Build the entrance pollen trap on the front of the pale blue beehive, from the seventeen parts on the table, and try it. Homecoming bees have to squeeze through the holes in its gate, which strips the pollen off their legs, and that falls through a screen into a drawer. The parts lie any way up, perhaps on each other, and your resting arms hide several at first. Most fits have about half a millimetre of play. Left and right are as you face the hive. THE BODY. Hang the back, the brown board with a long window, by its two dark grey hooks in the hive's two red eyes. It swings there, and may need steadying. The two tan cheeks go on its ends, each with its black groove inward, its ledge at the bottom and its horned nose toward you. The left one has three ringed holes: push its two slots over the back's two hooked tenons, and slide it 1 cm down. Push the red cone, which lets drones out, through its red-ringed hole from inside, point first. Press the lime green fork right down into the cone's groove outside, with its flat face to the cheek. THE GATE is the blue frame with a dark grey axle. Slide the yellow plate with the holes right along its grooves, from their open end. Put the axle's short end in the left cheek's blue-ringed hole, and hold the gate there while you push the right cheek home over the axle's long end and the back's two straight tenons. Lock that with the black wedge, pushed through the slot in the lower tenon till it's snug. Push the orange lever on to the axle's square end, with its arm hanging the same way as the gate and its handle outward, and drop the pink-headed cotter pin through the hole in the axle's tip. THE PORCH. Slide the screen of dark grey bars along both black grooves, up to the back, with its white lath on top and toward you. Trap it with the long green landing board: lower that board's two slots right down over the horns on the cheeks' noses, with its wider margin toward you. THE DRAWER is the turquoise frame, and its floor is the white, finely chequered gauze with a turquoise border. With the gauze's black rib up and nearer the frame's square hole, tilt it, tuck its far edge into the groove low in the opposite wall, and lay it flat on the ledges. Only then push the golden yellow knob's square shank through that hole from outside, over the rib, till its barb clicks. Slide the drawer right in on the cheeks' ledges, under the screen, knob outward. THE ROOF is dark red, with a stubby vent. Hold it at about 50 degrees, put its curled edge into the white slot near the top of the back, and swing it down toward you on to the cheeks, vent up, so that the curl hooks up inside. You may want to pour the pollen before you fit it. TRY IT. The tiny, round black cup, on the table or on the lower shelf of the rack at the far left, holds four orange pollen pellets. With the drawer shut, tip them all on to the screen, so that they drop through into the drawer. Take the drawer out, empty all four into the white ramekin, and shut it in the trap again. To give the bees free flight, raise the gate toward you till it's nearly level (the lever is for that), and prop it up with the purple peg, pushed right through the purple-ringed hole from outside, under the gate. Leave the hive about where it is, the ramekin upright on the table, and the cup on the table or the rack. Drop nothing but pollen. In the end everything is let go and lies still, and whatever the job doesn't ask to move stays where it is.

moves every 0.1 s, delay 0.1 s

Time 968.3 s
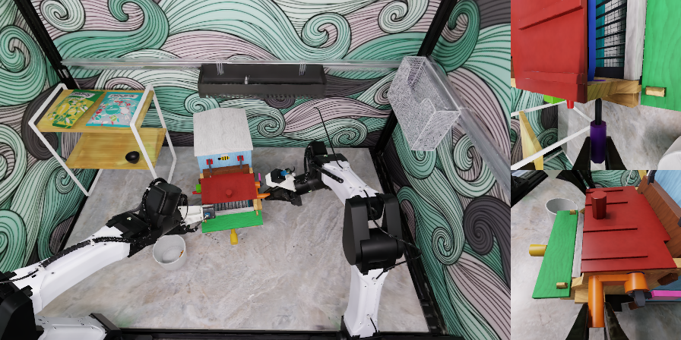C550 R508686377412547497486481597013 L451688367518568571510570430013

L503500501
L503499501
L503498502
L502498502
L501498502
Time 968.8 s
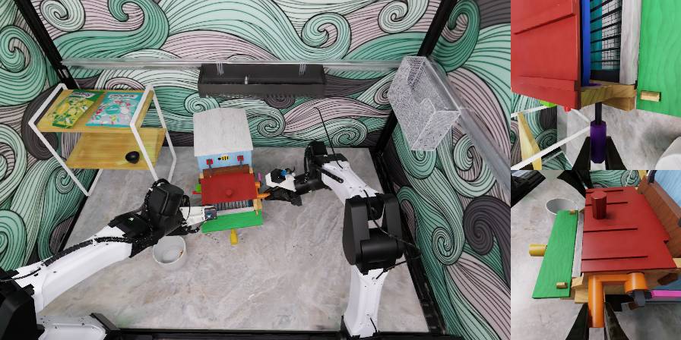C550 R508686377412547497486481597013 L452689367517569570509570429013

L501497502
L501497502
L501497502
L501497502
L501498501
L501498501
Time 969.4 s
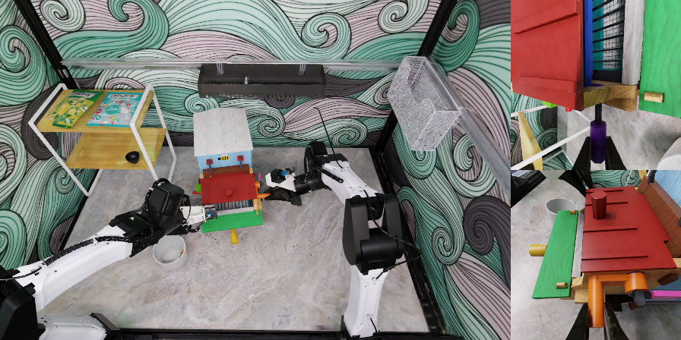C550 R508686377412547497486481597013 L452688368517568571510571430013

hold
hold
L500502499
L500502499
L500502499
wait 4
L501501499
L502501499
L503501500
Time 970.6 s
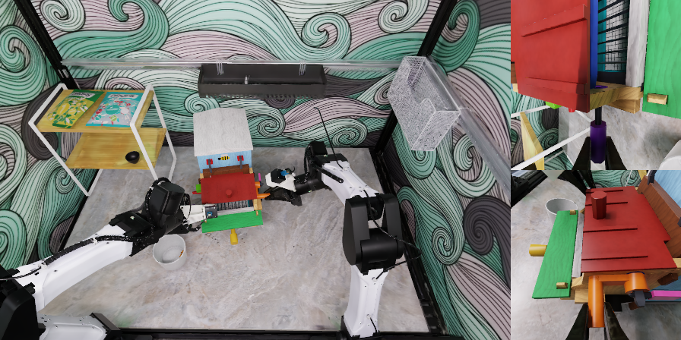C550 R508686377412547497486481597013 L452688368517568571510571430013

L503501500
L505500501
L505500500
L504500500
L502500500
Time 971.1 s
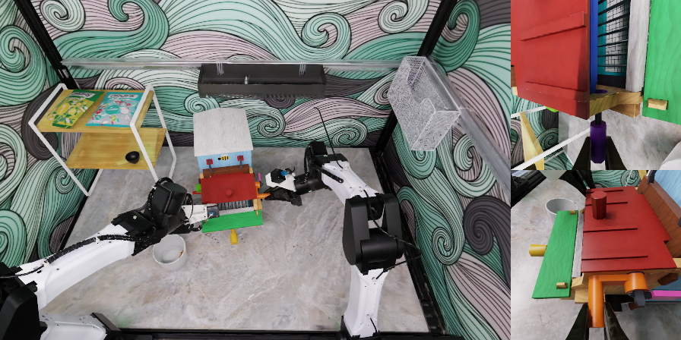C550 R508686377412547497486481597013 L453688368517568571510571430013

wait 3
L503500500
L504500500
L505501500
L504501500
L504500500
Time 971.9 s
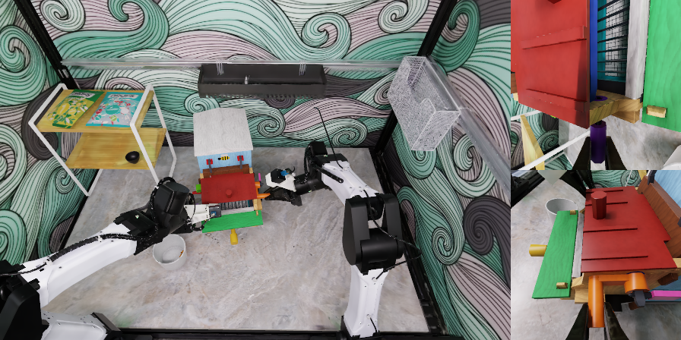C550 R508686377412547497486481597013 L455688369517568571510571430013

L504501500
L504501500
L504501500
L506501500
L507501500
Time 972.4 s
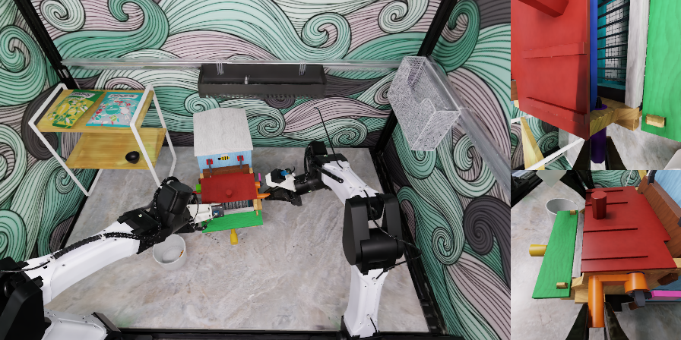C550 R508686377412547497486481597013 L457688369517568571510571430013

L505500500
L503501500
L503500500
L503500500
L503501500
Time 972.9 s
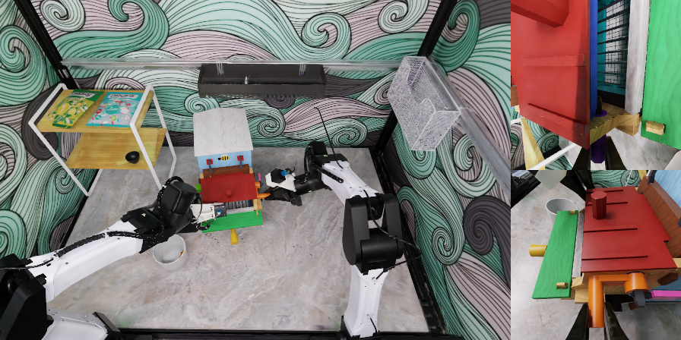C550 R508686377412547497486481597013 L458688369516568571510571430013

L503500500
L503500500
L503500500
L503501500
L503500500
L503500500
L502500500
L502500500
L502501500
L502501500
L502500500
L501500499
L499500499
L497500499
L495500498
L496500498
L497500498
L498500498
L498501498
L499501499
hold
L500500499
hold
L501500499
hold
L502500499
L502500499
L503500499
L503501499
L504500500
L504500500
L504500500
L504500500
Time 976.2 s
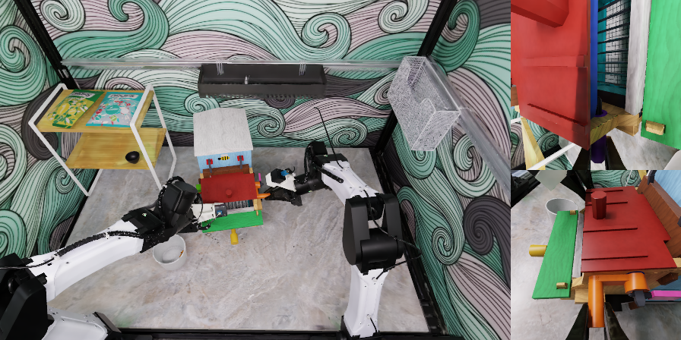C550 R508686377412547497486481597013 L458688369516568571510571430013

L504500500
L504500500
L504500500
L504500500
L504500500
L504500500
L504500500
L504500500
L504500500
L504500500
L504500500
L502500500
L501500499500500500490
L499499499
L498499498
L498499498
L498499498
L498500498
L498499498
L498500498
L498500498
L498500498
L498500498
L498500498
L498500498
L498500499
L498500499
L498500499
R500501500501500499490
R500501500502500499490
R500503500505500500490
